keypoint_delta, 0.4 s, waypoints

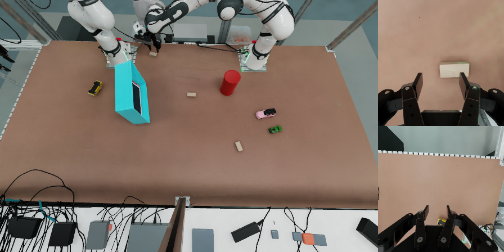R -941 630 545, 0 100 0, -1 0 100, 55. L -259 865 897, 1 100 -1, -94 1 35, 60. Camera 931, 1 95 32, 100 -1 0

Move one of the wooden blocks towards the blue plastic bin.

R500500500500500504500500495 L482532518480499505519500496
